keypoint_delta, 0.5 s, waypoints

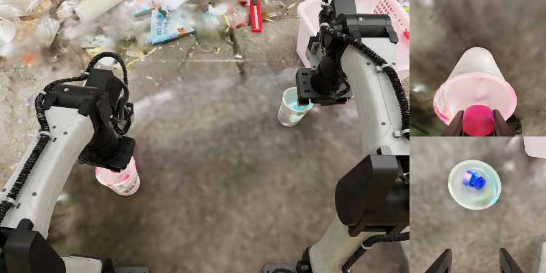R 240 629 373, 1 100 10, 100 -1 1, 48. L -195 679 243, -1 100 -5, 97 0 -25, 29. Camera 817, 0 91 41, 100 0 0

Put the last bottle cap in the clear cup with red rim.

R498486492494498513503499511 L495490494492501516512500512
